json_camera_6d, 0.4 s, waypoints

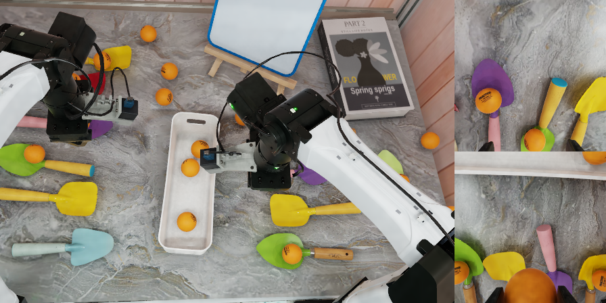R 60 40 762, -12 33 94, -2 -94 33, 38. L -275 -44 780, -8 36 93, 7 93 -36, 56. Camera 856, 9 -39 -92
{"right": {"position": [0.060, 0.040, 0.762], "rotation": [-0.993, -0.024, -0.116, -0.016, -0.943, 0.331], "gripper": 0.038}, "left": {"position": [-0.275, -0.044, 0.780], "rotation": [0.994, -0.038, 0.101, 0.072, 0.931, -0.357], "gripper": 0.056}}

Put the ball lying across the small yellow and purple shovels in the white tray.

{"right": {"position": [-0.055, 0.071, 0.745], "rotation": [-0.995, -0.087, -0.051, 0.060, -0.918, 0.391], "gripper": 0.035}, "left": {"position": [-0.314, -0.073, 0.837], "rotation": [0.997, 0.001, 0.082, 0.025, 0.948, -0.318], "gripper": 0.056}}
